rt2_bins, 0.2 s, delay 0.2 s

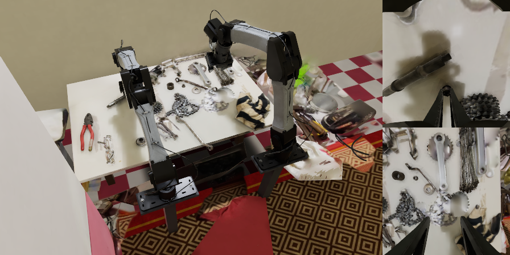R 426 -135 148, 36 -3 -93, -9 -100 0, 56. L 508 237 23, 5 0 -100, -9 -100 -1, 14. Camera -441 303 856, 62 -23 -75, -35 -94 0

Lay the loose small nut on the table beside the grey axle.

0 128 128 128 128 128 128 100 128 128 128 128 128 128 255
